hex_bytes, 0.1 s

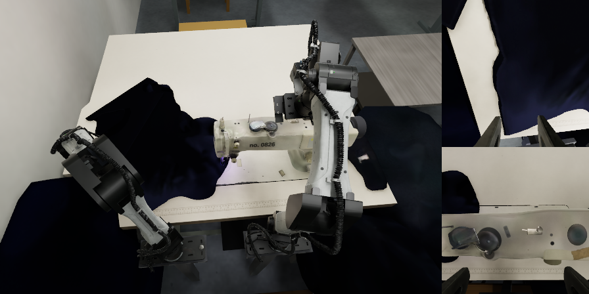R 201 533 461, -4 89 45, 100 1 8, 94. L -337 774 370, 26 97 2, 91 -25 34, 37. Camera 838, -1 84 55, 100 1 0

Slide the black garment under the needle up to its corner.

8008008008008008000007FE7E481E7F97F07F29CB
